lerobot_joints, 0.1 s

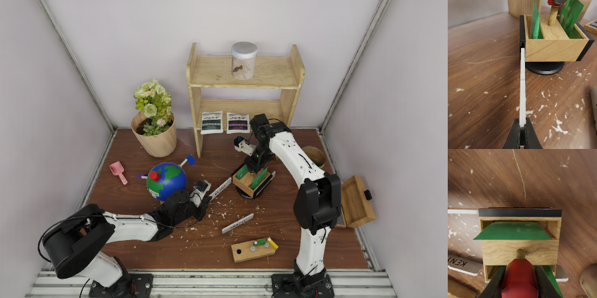R joints 18 111 104 -71 -7 -29, 388 -158 150, 14 17 -98, 73 -68 -1, 30. L joints -45 89 28 34 -1 -1, 287 20 82, 64 -62 -45, -70 -72 1, 6. Camera -125 -42 883, 64 0 -77, 0 -100 0
{"right_j1.pos": 18.2, "right_j2.pos": 110.7, "right_j3.pos": 104.5, "right_j4.pos": -70.5, "right_j5.pos": -6.5, "right_j6.pos": -28.5, "right_grip.pos": 32, "left_j1.pos": -45.4, "left_j2.pos": 89.3, "left_j3.pos": 28.4, "left_j4.pos": 34.0, "left_j5.pos": -1.1, "left_j6.pos": -1.1, "left_grip.pos": 6}

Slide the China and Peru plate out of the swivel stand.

{"right_j1.pos": 18.2, "right_j2.pos": 111.7, "right_j3.pos": 103.9, "right_j4.pos": -71.1, "right_j5.pos": -6.7, "right_j6.pos": -28.5, "right_grip.pos": 15, "left_j1.pos": -45.9, "left_j2.pos": 87.3, "left_j3.pos": 26.3, "left_j4.pos": 35.1, "left_j5.pos": -2.2, "left_j6.pos": -1.3, "left_grip.pos": 0}
